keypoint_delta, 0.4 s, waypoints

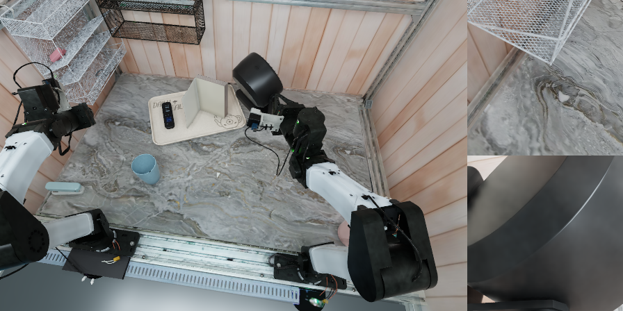R 128 500 501, -26 7 96, 18 -98 12, 24. L -483 564 502, -23 61 76, 94 -5 32, 65. Camera 760, 0 85 53, 100 0 0

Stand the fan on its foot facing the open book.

R506509500424492459412539458 L500500500496501498505500501
